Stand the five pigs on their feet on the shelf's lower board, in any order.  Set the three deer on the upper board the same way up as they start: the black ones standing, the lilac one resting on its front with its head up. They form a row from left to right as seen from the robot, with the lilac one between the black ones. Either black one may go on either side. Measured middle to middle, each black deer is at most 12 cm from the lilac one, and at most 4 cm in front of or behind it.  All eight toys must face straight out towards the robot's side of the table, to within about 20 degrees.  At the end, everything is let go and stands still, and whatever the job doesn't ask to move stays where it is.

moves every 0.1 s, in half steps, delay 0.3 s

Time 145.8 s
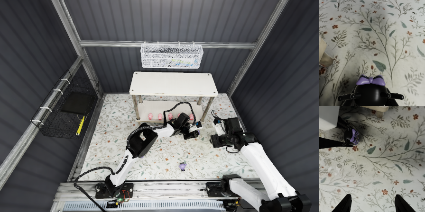C550 R588685341492591540598499521058 L570712362582557502502500400036

L521500478502516495500
L520498480503514492500
L519500483503512492500
L517500484503510492500
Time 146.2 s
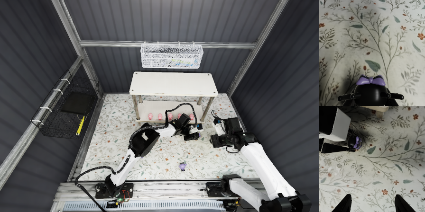C550 R588685341492591540598499521058 L571716360582558496495499400036

L518498485503508492500
L518498485503508492500
L518498485503508492500
L516498486502508495500
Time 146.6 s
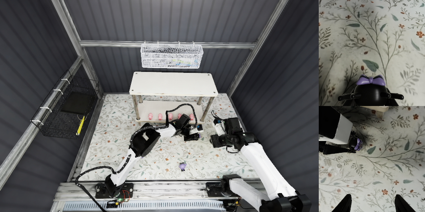C550 R588685341492591540598499521058 L572717359582557495494499400036

L515498484502508495500
L515498484502508495500
L515498484502508495500
L514498487502506495500
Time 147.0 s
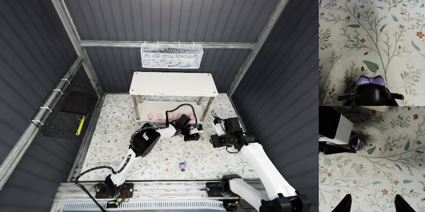C550 R588685341492591540598499521058 L572717359582557494493500400036

L509498491
L505498496
hold
hold
hold
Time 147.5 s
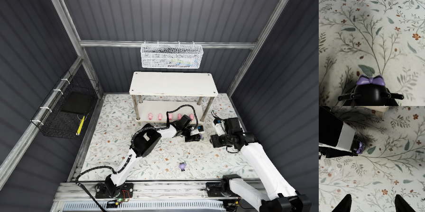C550 R588685341492591540598499521058 L574717357583555492491501400036

L499498503500500500540
L501498502500500500540
L499498503500500500529
L499498503500500500508
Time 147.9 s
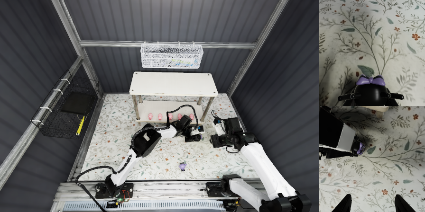C550 R588685341492591540598499521058 L574717357583555492490501400053

hold
hold
hold
hold
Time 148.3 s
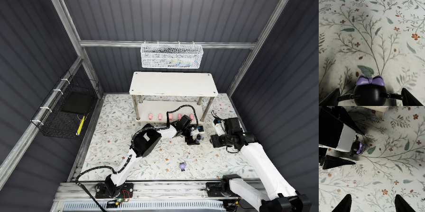C550 R588685341492591540598499521058 L574717357583555492490501400082

L495490502
L487480501
L477464502
L465446500
L443428500497494503500
L422412502494490507500
L428418502494490507500
L421436501492486510500
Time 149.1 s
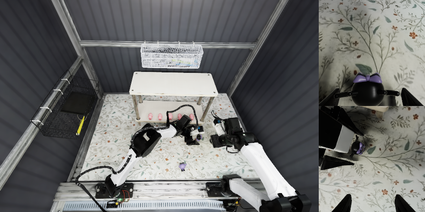C550 R588685341492591540598499521058 L572716357582556491489499401082

L411462492486484517500
L405480488483482521500
R496504506498490501525 L400476493483478521500
R492508512497480503525 L396474494484474523500
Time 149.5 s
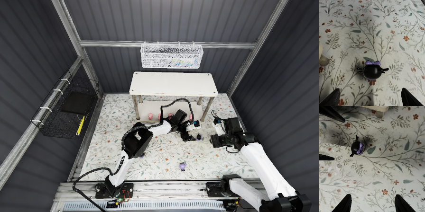C550 R588685341492591540598499521058 L561705358581559494495496400082

R488510517496472506513 L394474493482472523500
R480506520498466510500 L393476491482468523500
R476500524501462513500 L389482489483466525500
R473496528504458514500 L386486486481466526500
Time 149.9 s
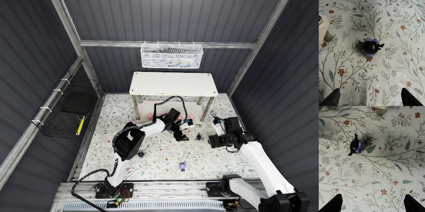C550 R589688342491593536597499525083 L548702358576565496504489401082

R471494528507458515500 L385488484483466525500
R470496527507456516500 L385488484483464525500
R472496526507456516500 L384492480483464525500
R474496525508456518500 L385492478483462525500
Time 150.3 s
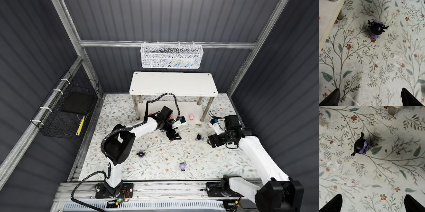C550 R587690344482593531591504540083 L534698357570571502519484403082

R473496523509456520500 L384494476485462524500
R472496521511456519500 L383496474485462524500
R472496521512456521500 L385496473487460524500
R474494520513456523500 L384498471487460524500
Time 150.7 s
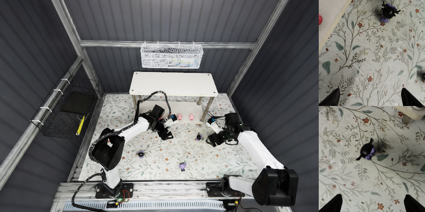C550 R586693348471592527582509556083 L518696356563577508536481409082

R476494520513458523500 L387500470487460524500
R475496518513458525500 L387500468487460524500
R474496516514458527500 L388502465488458523500
R475496513514460527500 L391506464488460523500
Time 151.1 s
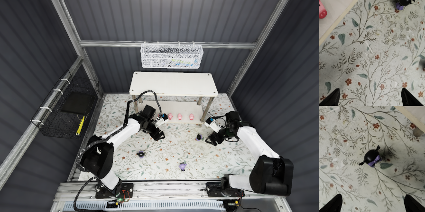C550 R584695351461589523570513570083 L504693354555582515552481417082

R474496512516460526500 L390506462490458522500
R474494510517460528500 L390506462490456522500
R475494507517464528500 L397508461492458521500
R476494506518464529500 L396506459494456520500
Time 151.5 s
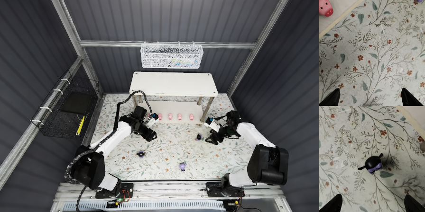C550 R583697353450584519556514582083 L490691352546586522567484427082

R477496504518464531500 L395508457494456520500
R477494504518468529500 L403510460493458519500
R477494502518468531500 L402508459495458518500
R478492499518468531500 L407512459495458518500
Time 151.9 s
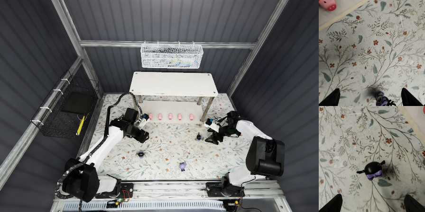C550 R582699356440578517540511591083 L476689348535588531580488441082

R478490499517470532500 L409512458495458518500
R479488492510480526500 L433514464495470513500
R477484488507482525500 L443516466494474511500
R479484488507484525500 L448516467494476511500
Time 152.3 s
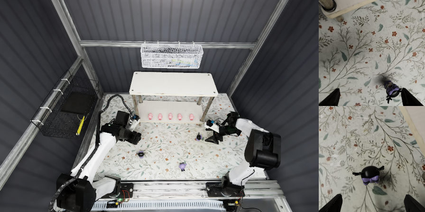C550 R582702358431571515525505597083 L464687345525589538590494456082

R482488489503486525500 L446514467496474511500
R482490489502488523500 L451514469496476511500
R482486489499490522500 L456516471495478509500
R482482489499492522500 L461516472493480510500
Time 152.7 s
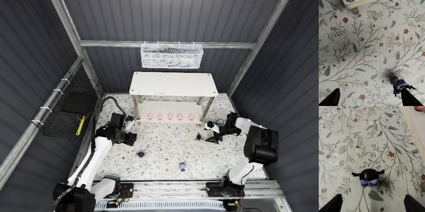C550 R581702358427567513516499599083 L458687343519589541593496465082

R483484488496494521500 L462516473494482507500
R485484487494496520500 L463516473494482507500
R485482487493498519500 L463516473495482509500
R485482487492500517500 L470516472494484507500
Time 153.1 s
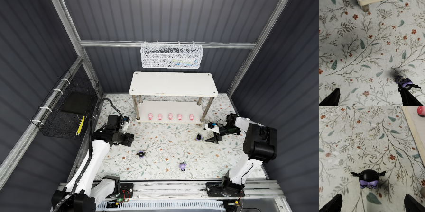C550 R581703358424564512511495599083 L454686342515589543595498470082

R484482485490502516500 L473518475494488507500
R484482485490502516500 L477518478494488505500
R487484486489502514500 L481518478492490506500
R491490489492502510500 L484518479492492506500
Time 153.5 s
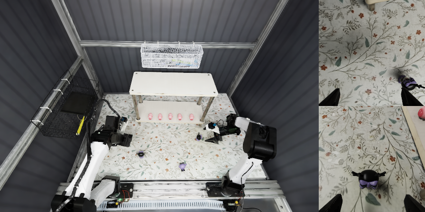C550 R580703358422562512510494599083 L452686341513589544597499474082

R495494494494502505500 L484518479492492506500
R497498497 L485514482494492505500
L488508488497494503500
L493502494
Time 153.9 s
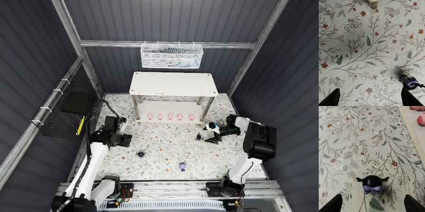C550 R579701357419558510511498599083 L451687340512590543597499475082

hold
hold
hold
hold
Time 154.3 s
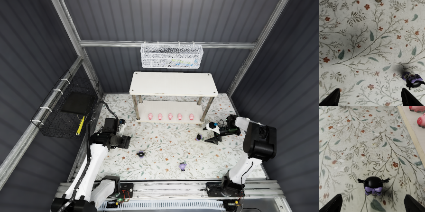C550 R579701357419557510511499599083 L449688338509590542598501478082

R494512501
R487522501
R479538503
R472550502500498500500
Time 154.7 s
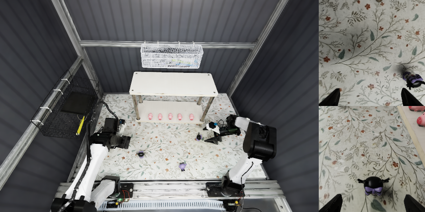C550 R579701357419557510512499599083 L449688338509590542598501478082

R472554506
R474554510
R478542510
R483534510507500501500
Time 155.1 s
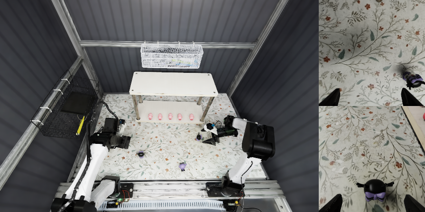C550 R575706356419558508511501599083 L449688338509590542598501478082

R489522509507500501500
R491516509
R493510503503500501494
R494508501503500501494
